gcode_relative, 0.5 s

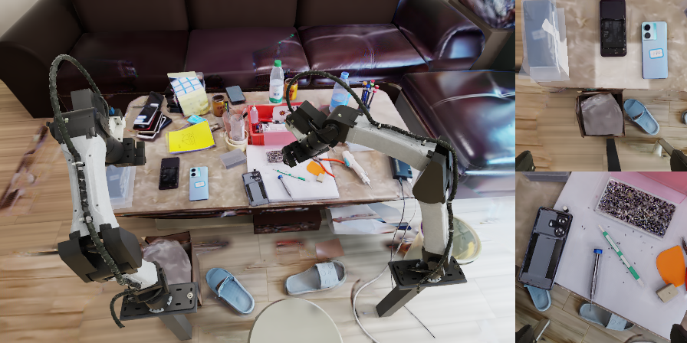R 337 -46 210, 44 20 -87, 42 -91 0, 93. L 270 445 313, 45 1 -89, 0 -100 -1, 93. Camera -296 152 901, 64 -7 -76, -10 -99 0

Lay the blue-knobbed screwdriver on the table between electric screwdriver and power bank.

T1 G91 G1 X6.2 Y9.5 Z-50.7 A-1.2 B2.9 C-3.4 S28.3
